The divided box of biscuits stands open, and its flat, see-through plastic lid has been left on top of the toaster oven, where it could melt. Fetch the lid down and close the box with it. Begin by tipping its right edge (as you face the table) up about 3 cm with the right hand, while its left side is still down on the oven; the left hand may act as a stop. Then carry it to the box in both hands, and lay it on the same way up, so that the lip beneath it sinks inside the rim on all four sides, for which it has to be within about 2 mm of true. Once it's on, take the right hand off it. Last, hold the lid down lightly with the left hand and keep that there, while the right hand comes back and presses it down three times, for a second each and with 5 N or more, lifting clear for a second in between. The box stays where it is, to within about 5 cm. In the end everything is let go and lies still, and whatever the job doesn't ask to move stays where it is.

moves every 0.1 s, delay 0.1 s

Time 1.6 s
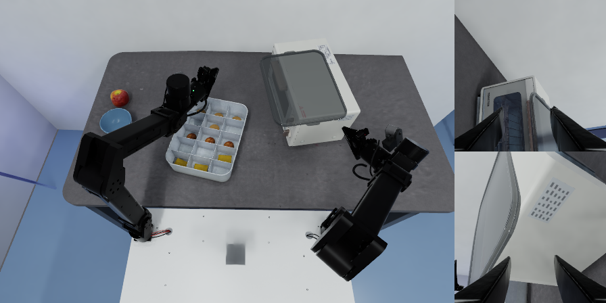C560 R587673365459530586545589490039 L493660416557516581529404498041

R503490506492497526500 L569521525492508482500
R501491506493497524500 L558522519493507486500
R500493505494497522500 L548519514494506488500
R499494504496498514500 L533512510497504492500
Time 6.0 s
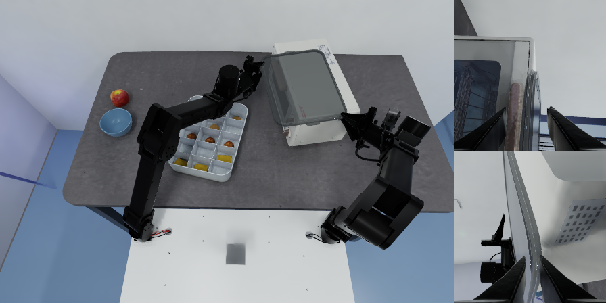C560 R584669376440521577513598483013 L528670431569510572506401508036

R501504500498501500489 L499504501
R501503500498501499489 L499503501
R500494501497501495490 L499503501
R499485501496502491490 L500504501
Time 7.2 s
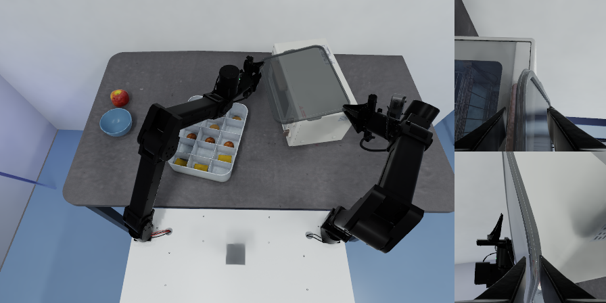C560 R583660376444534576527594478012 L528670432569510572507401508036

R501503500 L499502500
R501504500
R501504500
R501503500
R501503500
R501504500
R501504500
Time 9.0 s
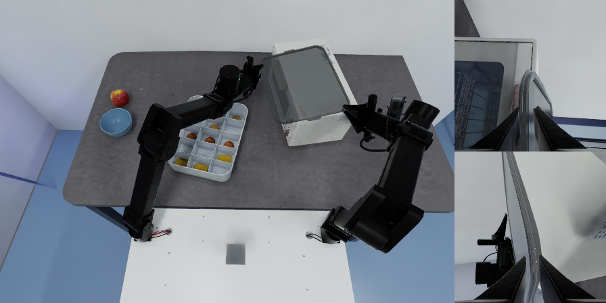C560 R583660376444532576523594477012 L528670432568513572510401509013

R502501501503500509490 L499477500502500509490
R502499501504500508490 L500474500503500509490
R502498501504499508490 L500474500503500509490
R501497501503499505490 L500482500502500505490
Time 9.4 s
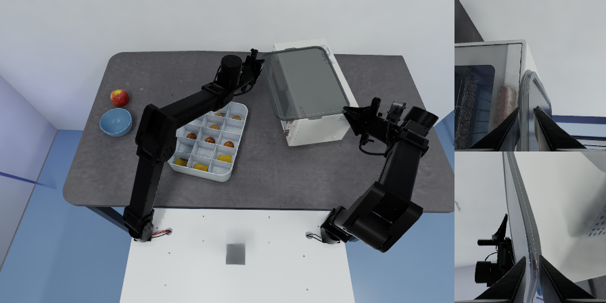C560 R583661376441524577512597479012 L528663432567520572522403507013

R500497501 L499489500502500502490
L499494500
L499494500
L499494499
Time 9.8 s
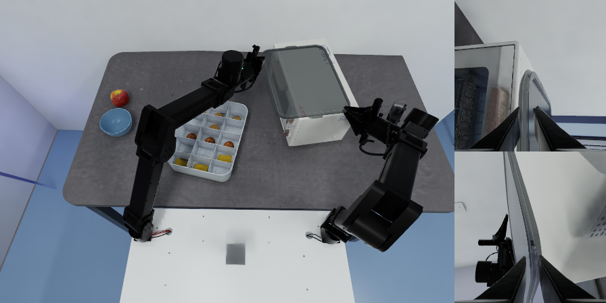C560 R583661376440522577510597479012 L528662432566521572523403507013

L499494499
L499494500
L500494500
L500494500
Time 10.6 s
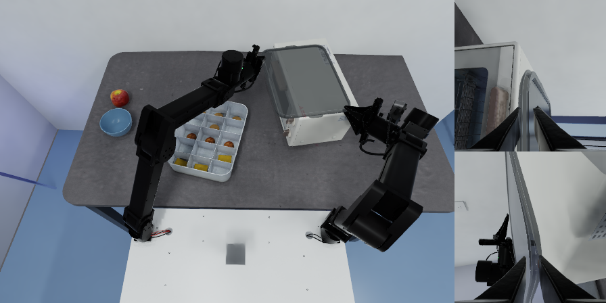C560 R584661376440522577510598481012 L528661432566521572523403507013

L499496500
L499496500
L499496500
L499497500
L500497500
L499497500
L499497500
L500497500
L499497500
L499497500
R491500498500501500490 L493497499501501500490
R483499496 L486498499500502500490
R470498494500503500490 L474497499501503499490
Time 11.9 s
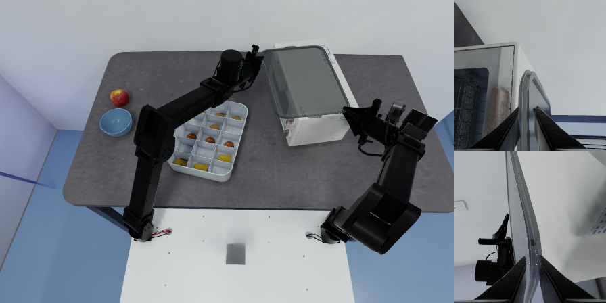C560 R581661375440522577510598481012 L526661432567522571524403507013

R461498492501504500490 L467495497501504499490
R455497490501504500490 L462493497503504499490
R454497490501503500490 L461491496503504498490
R456498489 L463493496503504498490
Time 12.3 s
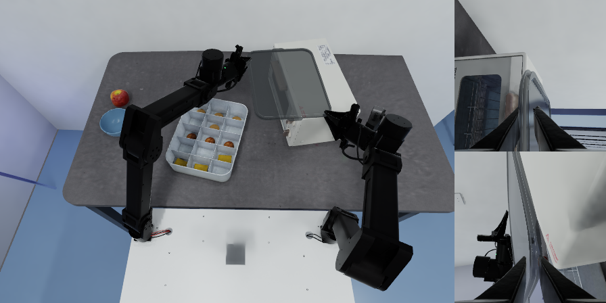C560 R563660371443522579512598482012 L512661431571521567524403505013

R458500489500501502490 L466494495503505498490
R459501488 L468494495503505498490
R460501488500499502490 L469495494503505498490
R461501488499498502490 L469496494502505498490
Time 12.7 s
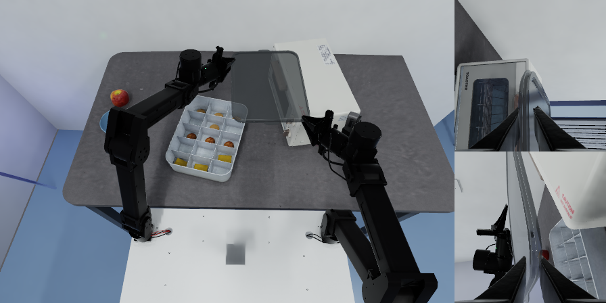C560 R549660367443521579512598482012 L500661429574520564523403503013

R460503487499496503490 L469497493502505499490
R456505484498495503490 L467497492502505499490
R454506483497494503490 L465498491502505499490
R451507481497493504490 L463500491502506499490
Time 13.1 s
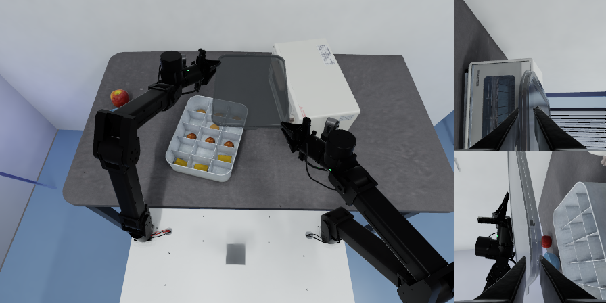C560 R530661360436520575512598484012 L486662426579519558522402502013

R448510480497492504490 L462502490502506499490
R447513479497491504490 L463506488502507499490
R447515478497490504490 L463509487502507499490
R449520476497491503490 L467514485503507499490
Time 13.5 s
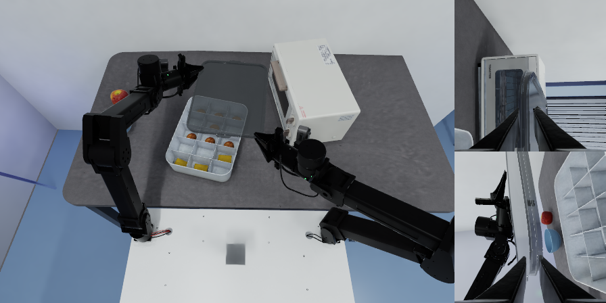C560 R510665354428519567511598483012 L471665423583518552521402500013

R451524475498493502490 L469517484504507498490
R457532476500499499490 L475525484505507496490
R462538477502503497490 L480531485505507495490
R474540482502505497490 L488535488504506495490
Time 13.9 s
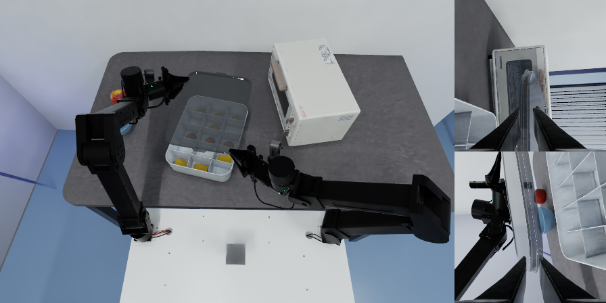C560 R493677345427521565514598484012 L460675417588513546517402495013

R484537488502506497490 L493533491504504495490
R493530493501504499490 L497528495503502497490
R498525497501503500490 L499523497
R501517500 L500514499
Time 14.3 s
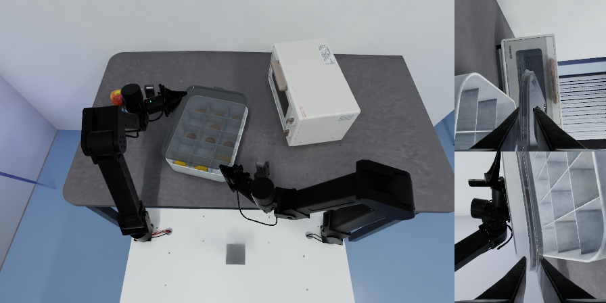C560 R489690341430522568517598486012 L458687415590508543513401492013

R501511501 L499510500
R501505501 L499505500
R502503501 L499503500
R502501501
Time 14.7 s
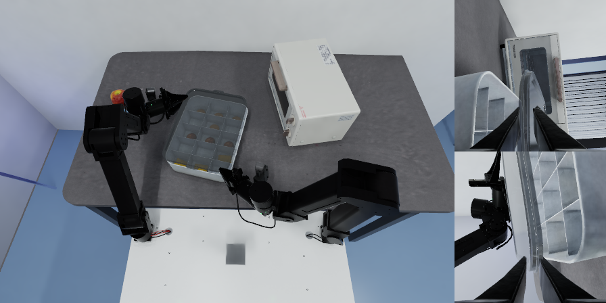C560 R489692341430521568517598487012 L458689414590508543513401491013

R502501501
R502501501
R502501501
R502501501
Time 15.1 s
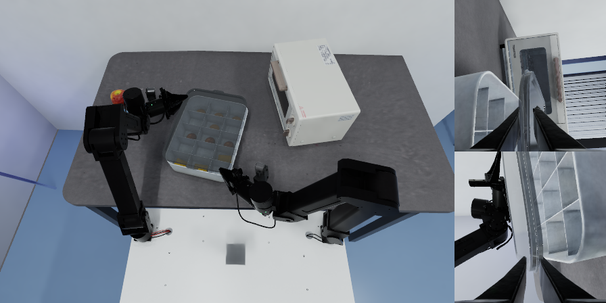C560 R489692341430521568517598487012 L458689414590508543513401491013

R502501501
R502501501
R502501501
R502501501
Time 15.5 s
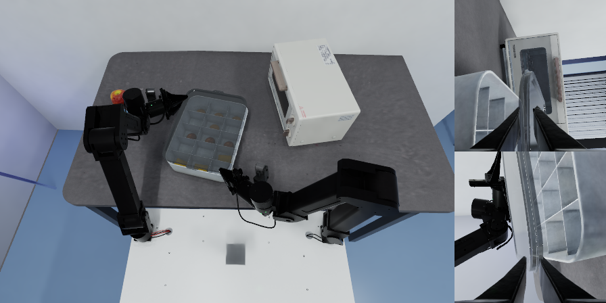C560 R489692341430521568517598487012 L458690414590508543513401491013

R502500502
R502500502
R501500502
R503503503500501499490 L501504502500500498490
R504505505500500498490 L502507503
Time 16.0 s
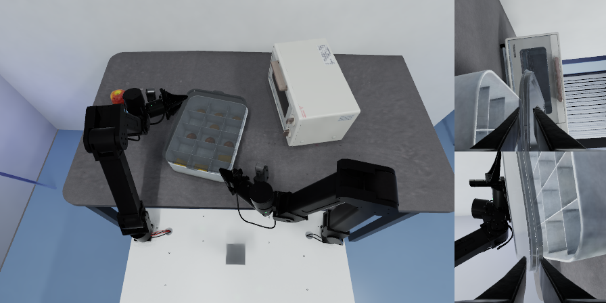C560 R489693341430521568517598487012 L458690414590507543512401491012

R504506505500500497490 L502508504500499497490
R503505505500500497490 L501505504
R502503503 L501503503
R501504502 L501503502
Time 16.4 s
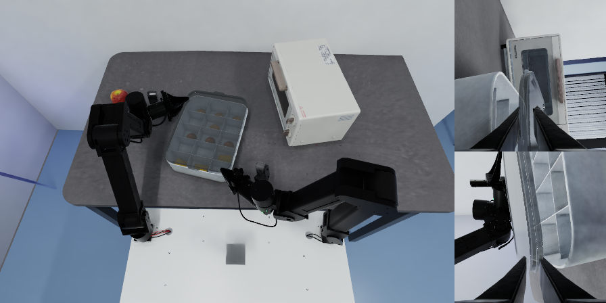C560 R490694342430523567519597486012 L459693415590505543509401492012

R501507502 L501505501
R501509501 L501506501
R501506501 L501504501
R501503501 L501502501
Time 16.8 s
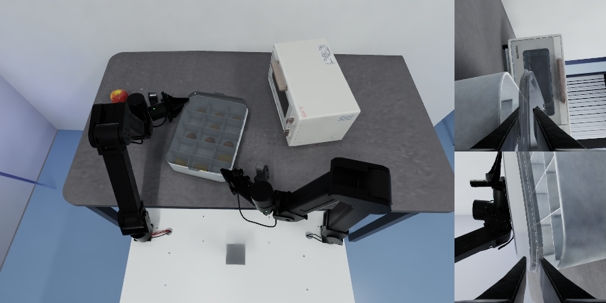C560 R490696342430523568519597487012 L459695415590505543509401491012

R501502501
R501502501
R501502501
R502502501
R501502501
R501502501
R501502501
R501502501
R501502501
R501502500
R501502500
hold
R502503499501500499490 L501501499500500499490
R502504499 L502501499
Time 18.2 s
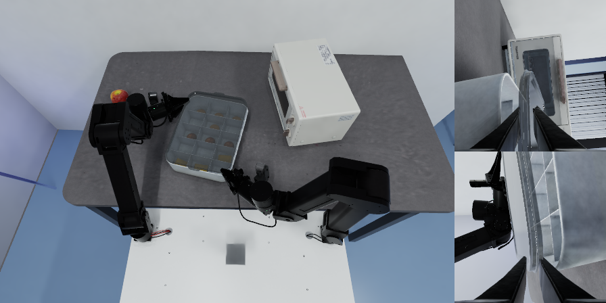C560 R490696342430523568519597487012 L459695416590504543509401490012

R501503499 L498500498499500501514
R500502499 L494500498498500503507
R501501499499500499490 L490501497496501504505
R501501499498500499490 L490502495494502504500
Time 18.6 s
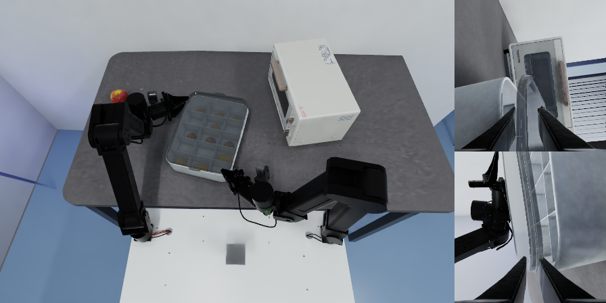C560 R490697342430523568519597486012 L457695417588508546514401490019

L492500494496503502500
R500502500498500499490 L494496494497504501500
R500502500497500499490 L494492494498504500500
R500502500497500498490 L493488494499503501500
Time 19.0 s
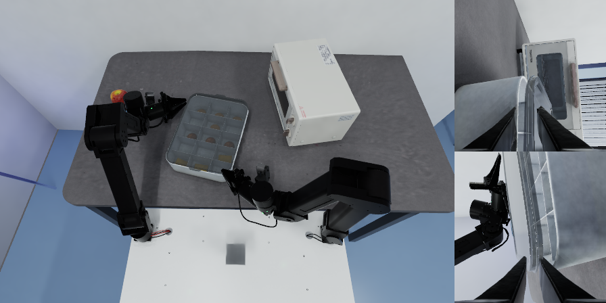C560 R490697342430525567518597483012 L455697416588514545518402495019

R500502500497500498490 L492488494499503501500
R500502500497499498490 L493489495499503500500
R500503500 L496491495499503499500
R500504500 L499491495500504498500
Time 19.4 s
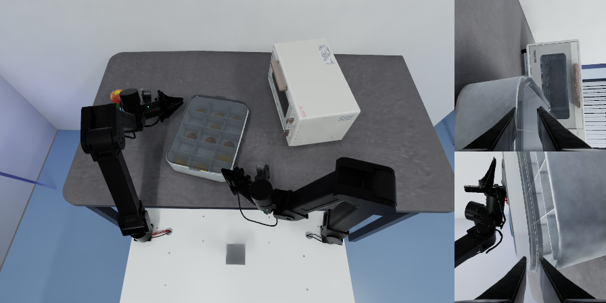C560 R490696342430527567518596481012 L452696416587518545522402497019

R500504499 L500490496501504497500
R500503500 L500490496501503497500
R500504499 L500490496501503497500
R500504499 L500491496500503497500
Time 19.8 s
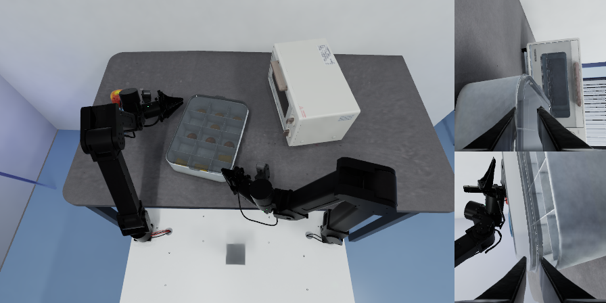C560 R490697342430527566518596481012 L453696416588518545522403496019

R500504499 L500491496500503497500
R500503499 L500491496500503497500
R500503499 L500491496500503497500
R500504499 L500491496500503497500
R500504499 L500491496500503497500
R500503499 L499492497500502498500
R500503499 L499495499
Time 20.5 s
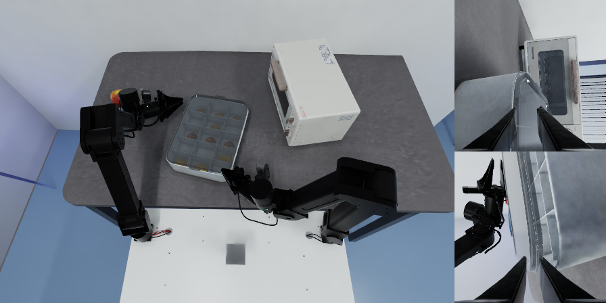C560 R490697342430527566518596481012 L453695415589516543520402496019

R500503499 L500498499
R500504499
R500503499
R499503499 L501492498496499507500
R498504499 L501485497492498515500
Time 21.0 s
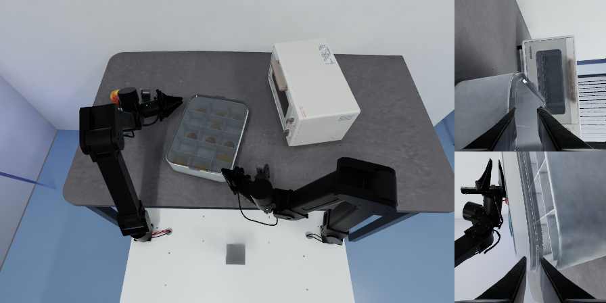C560 R490697342430527566518596480012 L452694415589517543521402496019

R498504499 L503481492489497524481
R497504499 L503487486485496529481
R498503499 L505495479482496532492
R499503499 L505498476482495533500
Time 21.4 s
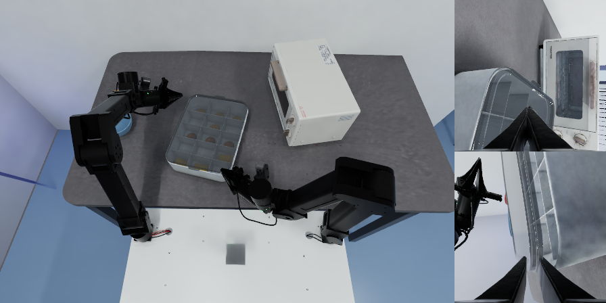C560 R490697342430527566518596480012 L455684412575551542552415511000

R499503499 L505502474482495533500
R499503499 L504504473483495532500
R499503499 L503509473483495532500
R499503499 L502511474483494532500
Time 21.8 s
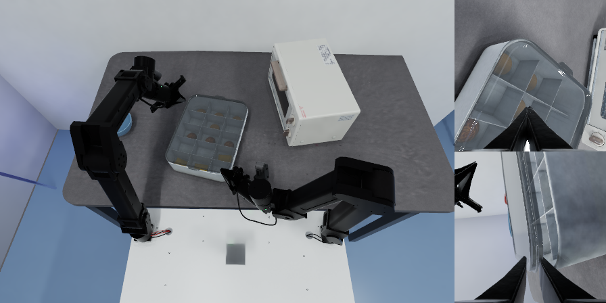C560 R490697342430527566518596480012 L458684404546583531580446527000

R499503499 L500516478483494533500
R500503498 L498522479483493533500
R500502499 L495525484488494524500
R500502499 L494524488492495515500
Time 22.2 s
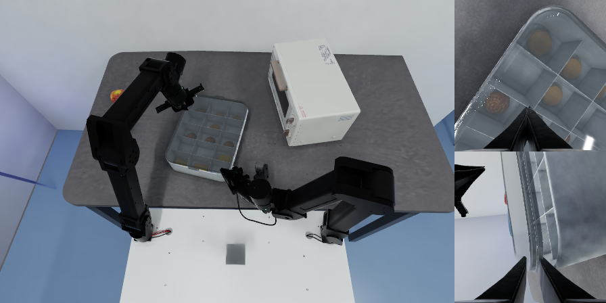C560 R490697342430527566518596480012 L461689398515597518591479536000

L493520495496497507500
L495519497498498504500
L496518497498499503500
L496518496497499503500
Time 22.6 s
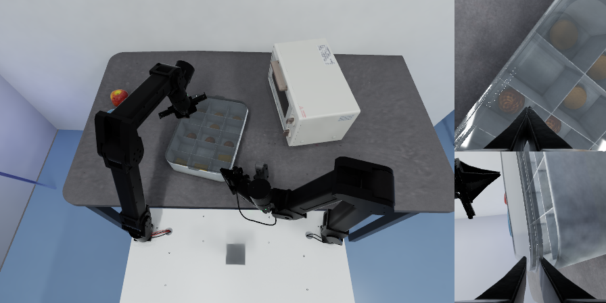C560 R490697342430527566518596480012 L460696395507599514591488539000

L496513497497499503500
L496511497497499503500
L496511497497499503500
L496511497497499503500
L496511497497499503500
L496511497497499503500
L496511497497499503500
L496511497497499503500
L496511497497499503500
L496511497497499503500
L496511497497499503500
L496511497497499503500
L496511497497499503500
R501499497499500499514 L496511497497499503500
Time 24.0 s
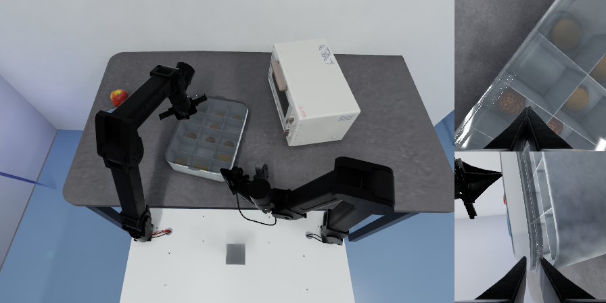C560 R490697342430528566519596480012 L460697395507599514591488539000

R503498494498500498508 L496511497497499503500
R504498492497500497505 L495511497497499503500
R506502491495501496500 L495510497497499503500
R508500490494502496500 L495510497497499503500
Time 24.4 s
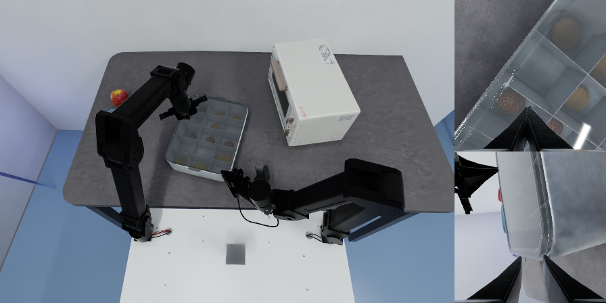C560 R491698339430533564525594478019 L460697395507599514592488539000

R509493492494504497500 L495510497497499503500
R505482499492505494500 L495509497498499503500
R502476506489505490500 L495509497498499503500
R501474510485505485482 L495510497497499503500
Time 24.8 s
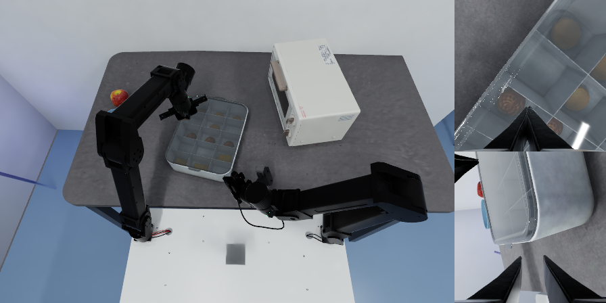C560 R492696335434547559535588469019 L460697395507599514592488539000

R503478512481504480482 L495510497497499503500
R503483514479504478493 L495508497497499503500
R503488515479504478500 L495507497497499503500
R503494516480503477500 L495507497497498503500
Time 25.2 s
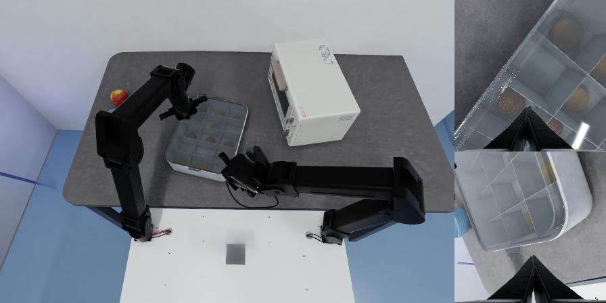C560 R491688338453578542557563447000 L460697395507599514592488539000

R502495518481503478500 L495507497497498503500
R502500518481503478500 L495507497497499503500
R502503517481503477500 L495507497497499503500
R503509515481502477500 L495507497498499503500
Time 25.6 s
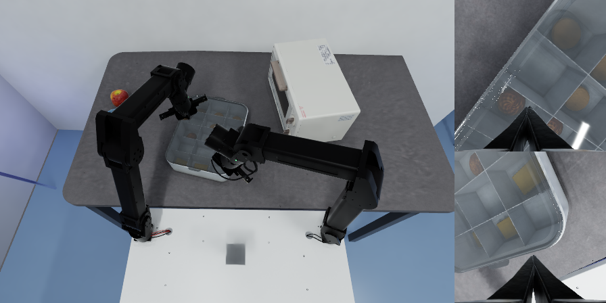C560 R490688343479596518570527434000 L460697395507599513591489539000

R504513513482502477500 L495507497498499503500
R505518511488502483500 L495507497498499503500
R505520508494502490500 L495507497498499503500
R502511508500502496500 L495507497498499503500
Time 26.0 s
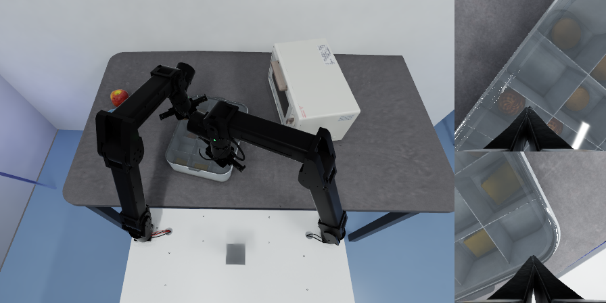C560 R490694345500600499573499432000 L460697395507599514591489539000

R499503509503502499500 L495508497498499503500
R499499509504502500500 L495507497497499503500
R499499509504502500500 L495507497497499503500
R499499510504502500500 L495507497497499503500
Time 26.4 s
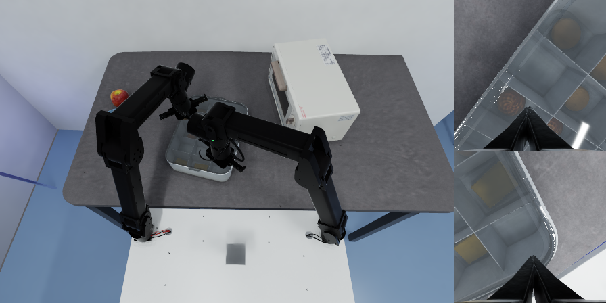C560 R491695345502600497573496432000 L460697395507599513591489539000

R499499509504502500500 L495507497498499503500
R499499509504502500500 L495507497498499503500
R499499509504502500500 L495507497498499503500
R499499509504502500500 L495507497498499503500
R499499509504503500500 L495507497498499503500
R500499509503502500500 L495507497498499503500
R500500507 L495507497498499503500
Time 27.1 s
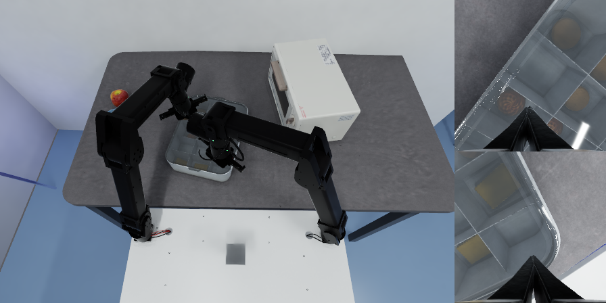C560 R491695346501600498573498431000 L460697395507599514591488539000

R500500506 L495507497498499503500
R500500504 L495507497497499503500
R500500504 L495507497497499503500
R500500504 L495507497497499503500
